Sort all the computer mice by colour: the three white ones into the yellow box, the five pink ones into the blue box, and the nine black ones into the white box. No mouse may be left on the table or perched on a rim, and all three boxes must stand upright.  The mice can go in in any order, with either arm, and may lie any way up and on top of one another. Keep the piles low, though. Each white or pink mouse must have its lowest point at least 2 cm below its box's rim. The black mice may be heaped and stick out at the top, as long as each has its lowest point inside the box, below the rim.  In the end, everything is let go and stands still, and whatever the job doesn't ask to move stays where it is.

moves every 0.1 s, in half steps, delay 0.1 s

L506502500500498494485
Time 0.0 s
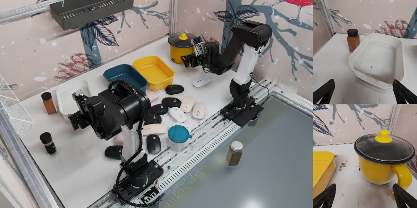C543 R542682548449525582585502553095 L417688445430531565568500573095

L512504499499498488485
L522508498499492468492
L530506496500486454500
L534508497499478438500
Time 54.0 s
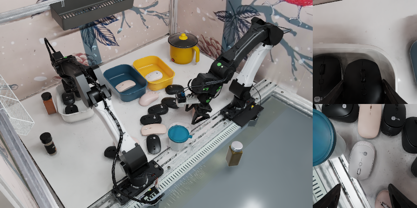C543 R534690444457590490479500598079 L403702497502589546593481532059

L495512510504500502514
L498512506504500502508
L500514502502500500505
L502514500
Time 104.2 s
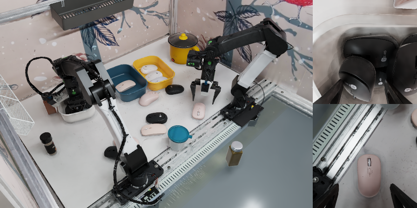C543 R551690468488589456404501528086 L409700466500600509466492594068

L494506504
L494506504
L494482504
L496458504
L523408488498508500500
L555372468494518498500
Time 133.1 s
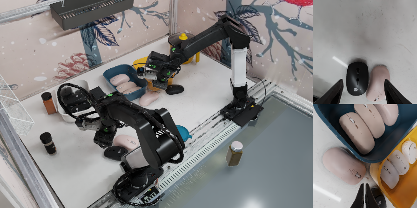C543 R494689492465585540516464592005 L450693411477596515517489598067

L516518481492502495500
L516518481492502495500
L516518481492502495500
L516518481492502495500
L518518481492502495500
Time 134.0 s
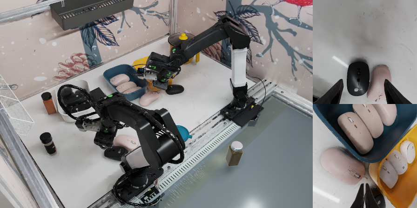C543 R494689493465584542516461591005 L450693411478596515517489598067

L513512485492502495500
L513512485492502495500
L513512485492502495500
L511512485492502495500
L509508487494500498500
L505504492
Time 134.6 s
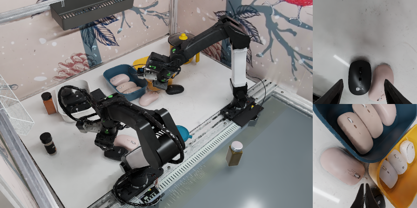C543 R494689493465584542516461591005 L451694409479597513517491598067

L502502496
L502502496
L502502496
L502502496
L502502496
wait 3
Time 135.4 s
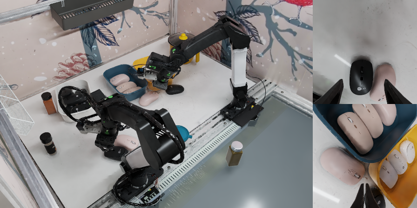C543 R494689493465584542516461591005 L451695409479597512517491598067

hold
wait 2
R485516509500500502500 L489518509504508502505
R473532516500500504500 L476538518508516507505
R464552527 L476560520508516507500
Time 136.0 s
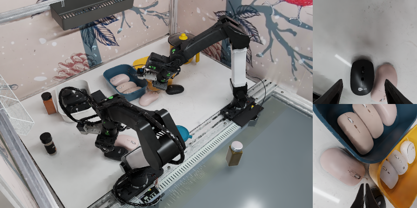C543 R493690493465584542516461591005 L451696408479597512518492598070

R461560533 L478568522510514505500
R465548535 L482558527512510505500
R467536532500498506500 L482544527513506507500
R478520518500496504500 L488524521510504505500
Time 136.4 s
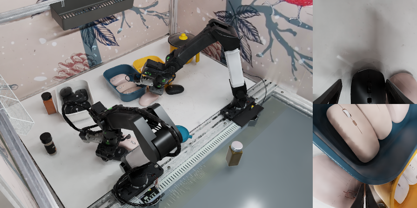C543 R489700498465583544518460590004 L451709408480597511523493597072

R489524511498496498500 L499516508504502500500
R496520500496494496500 L502508506504502498469
R501518492494496496500 L502508506504502498469
R500518472494494494500 L502506506504502498483
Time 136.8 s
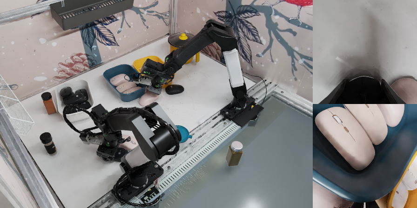C543 R487701499464582545520460589004 L451711408479597512523493597057

R501516460494496494500 L502506506504502498484
R501514440494496494500 L502506506504502498484
R500514426494496494500 L502506506
R500508430494498496500 L499476510506502498490
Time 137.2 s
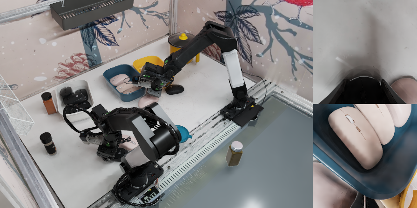C543 R487703492464583543516460590004 L451711408479597512523493597057

R499504440 L497444512506502500490
R501502460496504498500 L473408536504498496490
R500502474 L445380562502492494490
R499474488 L410398597503478488490
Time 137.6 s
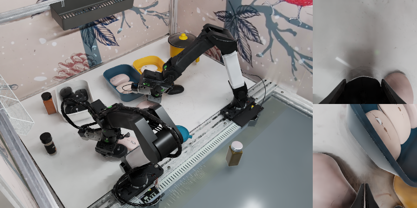C543 R487704484464583542515461591004 L447699412478597514523491597057

R496448494498502502500 L395432610501466484490
R499434490488482495540 L386456617502454480490
R503426484477460488540 L380456623503446482490
R506428472465434485540 L378452625505442484490
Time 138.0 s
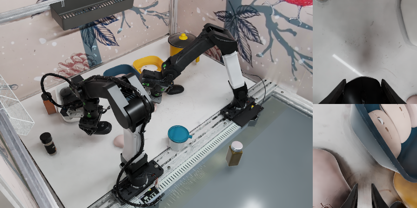C543 R487701482466586539512463592033 L430692430484598508509493599057

R507440468457418485533 L382456619503440482490
R513458461455406488523 L396464602499446482490
R514470449452398494507 L407470589497450482490
R514470445454402502500 L431488565495460482490
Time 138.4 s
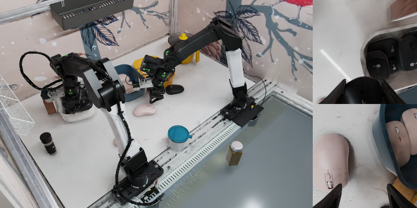C543 R490696481467594506473485595075 L405685456486599508481490598057

R511462443457410511500 L448500548495468484490
R506458450465430515500 L474520518493478483490
R501458456473446516500 L490532503493484485490
R498460470481464513500 L503526490495488488490
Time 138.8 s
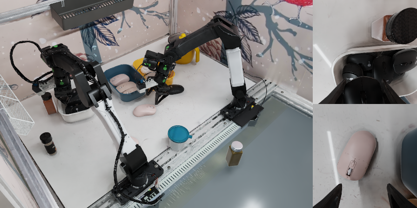C543 R492695477469592478443500582075 L397687464489599505470492595057

R496464480487478511500 L501512490497492492490
R495468490491486509500 L498502494500494496490
R494470496493492508500 L496500496500494496490
R494472498493494508500 L496500496502494496490
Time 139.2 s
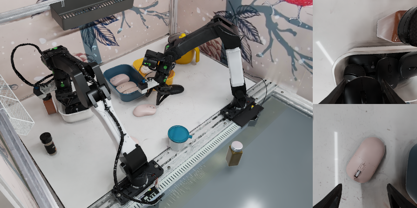C543 R492694475469591473437502578075 L398689464491600503469494595057

R496472498493494508500 L496500496502496496490
R494472498493496508500 L496500496
R496472500496496506500 L496500496
R496472500496496506500 L496500496
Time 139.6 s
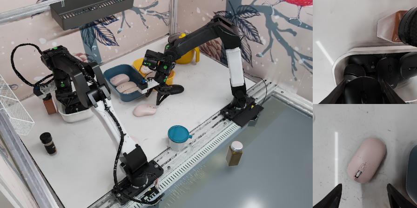C543 R492694475469591472436502577075 L398689464491600503468494595057

R496472500496496506500 L496500496
R494472500496496506500 L496500498
R494472500495496508500
R494472500495496508500
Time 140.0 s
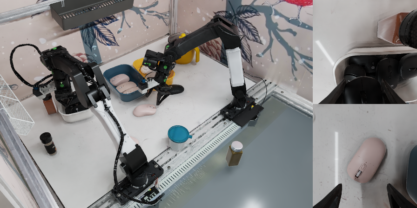C543 R493694474469591472436502577075 L397689463492600504468494595057

R494472500495496508500
R494472500495496508500
R494472500495496508500
R494474500496496506500
R494476500498498506500
R496480498
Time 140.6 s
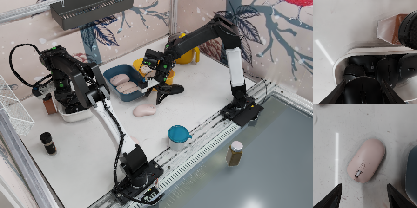C543 R492692475468590470435502576075 L397688463492600504467494594057

R500486498
R500488498
R500490498
R500490498
R483494491500528506511 L496520498488500505490
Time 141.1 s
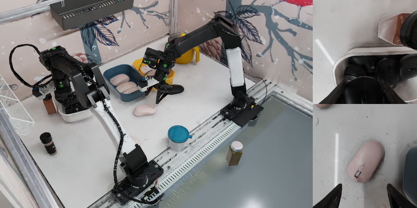C543 R492692475467590470435502576075 L397689463493600504467494594057

R467498483499556512511 L492542495477500508490
R460516477499588510506 L495556492477500508490
R456532468497606508500 L503558488482500505490
R453544484498590506500 L504538496490502505490
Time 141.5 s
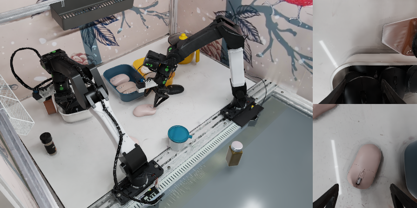C543 R490694471460589478454501589086 L396695462492600497466500594057

R452548504500568506500 L498524506497502508490
R455560516500546504500 L493512509499502510514
R465568517502530500500 L498510506497504508508
R473556512502518500500 L500510504498504506505
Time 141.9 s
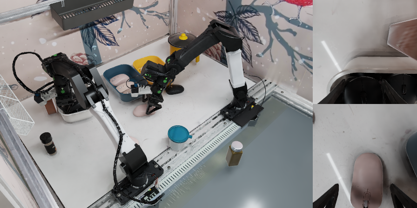C543 R484701468455589490482502598086 L396698462492600496465501594068

R479544510504512500500 L502504502498504506500
R485532509504510500500 L506486500496504506500
R491530509504508498500 L508466499496504506500
R493526509504508498460 L533424485498508506500
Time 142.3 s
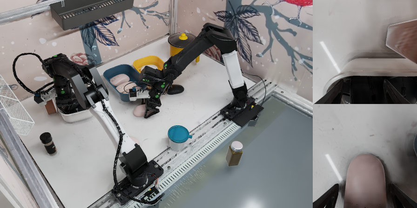C543 R483706468456589490484503599086 L395698462491600496465501594065

R493526508504506498460 L559388469499510508500
R494522506504506500477 L596396447499522508522
R494522506504506498486 L619414435501532512522
R495522508504506498486 L634452428501544512511
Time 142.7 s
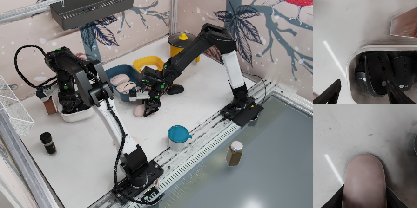C543 R483706468456589491485502599059 L408686454491600496471502596086

R494522506504506498486 L632480434503552516500
R494480506502506502490 L629492436505560518500
R491440507502506504490 L627490438506564521500
R497394512502506500490 L625486438506566521500
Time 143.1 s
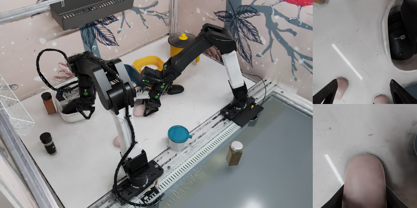C543 R483706468457590491485502599059 L434684440489599498496502600086

R503350516504506498490 L625488436506564521500
R484350547502496500490 L626502430502560520500
R476380578502486498490 L626514426501554518500
R456448623502470502490 L597544439499540516500
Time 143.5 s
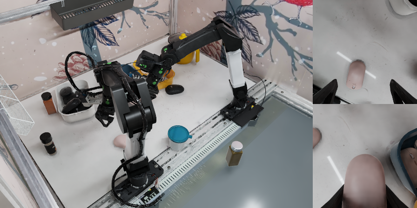C543 R479684471453588491484502599059 L455683430484599505525499597086

R442502644504456506490 L566568453499526514500
R435544641503442508490 L528574472495510510500
R429552633503434510490 L505562490499502510500
R436534603501440514490 L493530509505500508500
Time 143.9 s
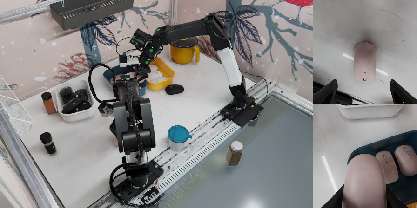C543 R467681502451585483468500595059 L467694421482598503540504592086

R443518582501446516490 L491516509505500508500
R468514544499460510490 L491508507505502508500
R481516517498470504490 L494506502503502508500
R497522490494480498490 L494506500501502508500
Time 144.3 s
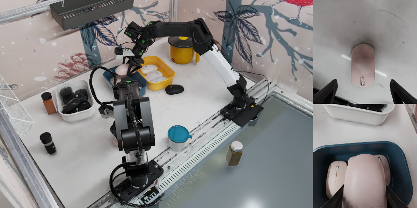C543 R459681517447581476452493587059 L467695423481598505539502592086

R501522484494486496490 L494506496500502506500
R503522486494492496490 L494506496500502506500
R501522490496496498490 L496506496500502506500
R497522492 L496506496500502506500
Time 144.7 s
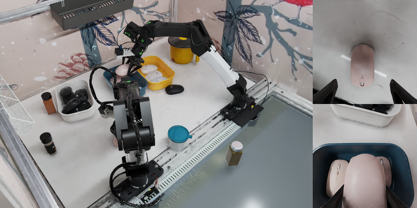C543 R460681516448581473448495585059 L467695423481598505539502592086

R496522494 L496506496500502506500
R496520494 L496506496502502506500
R496520494 L496506496502502506500
R496520494 L496506496500502506500
R496520494 L496506496500502506500
R496520494 L496506496500502506500
R496520494 L496506496502502506500
R496518494 L496506496502502506500
R496516496 L496506496502502506500
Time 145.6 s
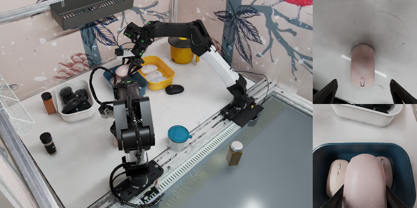C543 R460682516448581473447495585059 L467695422481598505539503592086

R498514496 L496502498502502506500
R498512496 L496502498502502506500
R500512496 L496502498
R498510496 L496502498
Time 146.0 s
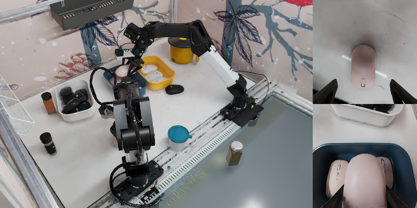C543 R459682516448581472447495585059 L467696422481598505539503592086

R498512496 L498502498
R498510496
R498510498
R498510498
R498510498
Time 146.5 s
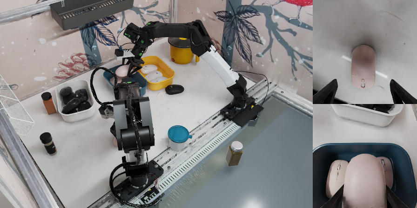C543 R459683516448581472447495585059 L467696422480598505540504592086

R498510498
R498508498
R498508498
R498508498
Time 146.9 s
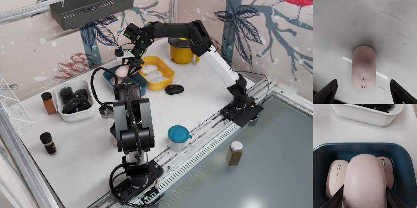C543 R459683516448581472447495585059 L466696422478597506540504592086

R498508498
R498506498
hold
hold
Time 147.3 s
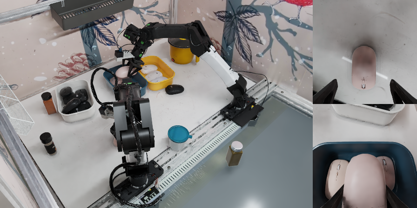C543 R459684516449581472447496585059 L466696422478597506540504592086

R498496498
R498496498
R498496498
R498496498
R498496498
R498496498
R498496498
R500514498497496492490 L497520512506500500500
R504534498495492486490 L494538526512502501500
R508558497495492484490 L494560524512502501500
